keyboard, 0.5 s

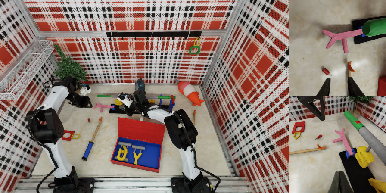R -150 748 542, -84 45 30, 34 1 94, 0. L -369 755 557, 30 93 20, 94 -25 -24, 29. Camera 882, 0 76 65, 100 0 0

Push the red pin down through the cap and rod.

R> a1 s1 L> a11 f15 s7 k10 q16 j5 x1
